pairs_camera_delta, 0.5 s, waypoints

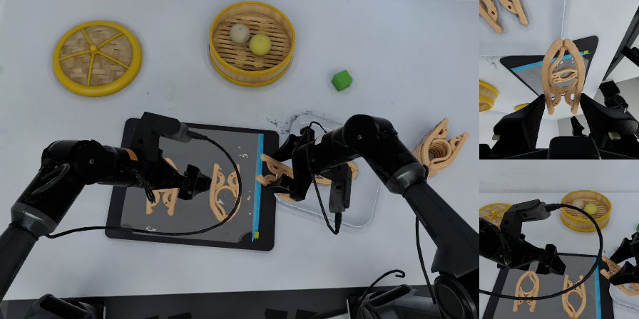R 70 26 801, -62 28 73, -20 84 -50, 62. L -102 28 743, 53 12 84, -81 -22 54, 99. Camera 901, 5 -35 -94

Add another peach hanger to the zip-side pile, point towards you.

R: position x=-57 y=+8 z=-134 rotation rx=-8.5 ry=-31.0 rz=+19.9 grip=-5 | L: position x=+46 y=+38 z=-102 rotation rx=+17.5 ry=+34.7 rz=+5.5 grip=+1
